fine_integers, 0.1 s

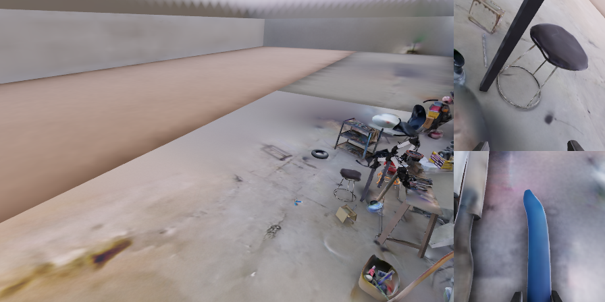R 511 -616 760, 68 23 -69, 39 -92 7, 19. L 107 124 631, -31 -88 -35, -86 10 50, 54. Camera 933 -3725 2513, -70 52 -49, 59 80 0
51124,-61647,75995,-27460,-5934,-11874,1923,10700,12399,63141,15297,-12203,4449,5412

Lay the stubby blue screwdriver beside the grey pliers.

50918,-61696,75913,-27562,-5928,-11643,0,10688,12400,63153,15294,-12204,4441,5432
